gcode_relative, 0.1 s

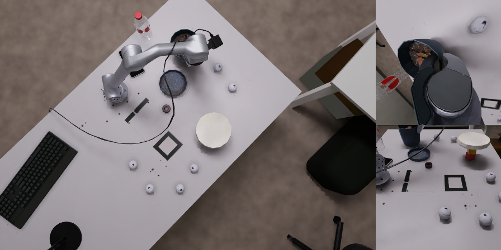R 173 351 104, -24 16 -96, 93 -25 -27, 15. Camera 424 42 1324, -5 5 -100, 74 68 0

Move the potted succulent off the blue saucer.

G91 G1 X-2.2 Y0.6 Z0.1 A0.0 B0.0 C0.0 S30.7
